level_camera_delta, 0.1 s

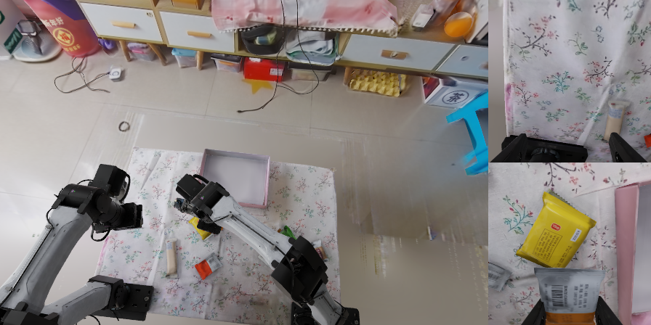R -78 832 182, -4 100 4, 30 -2 95, 45. L -331 796 161, 0 100 0, 99 0 13, 75. Camera 920, 1 91 41, 100 -2 0

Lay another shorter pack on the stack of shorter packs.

R484520497496530495498 L500500500500500500501
